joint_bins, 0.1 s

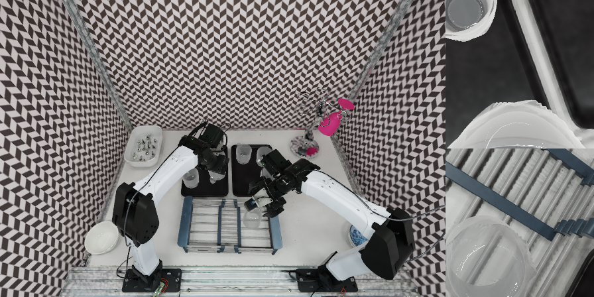R joints 36 86 73 -61 -19 -85, 222 -72 160, 0 42 -91, 83 50 23, 91. L joints -31 104 95 -56 1 -12, 373 83 177, 34 -23 -91, -34 -93 11, 74. Camera -112 52 887, 63 0 -78, 0 -100 0

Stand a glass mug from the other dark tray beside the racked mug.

123 128 127 133 119 138 255 129 125 125 133 133 129 91
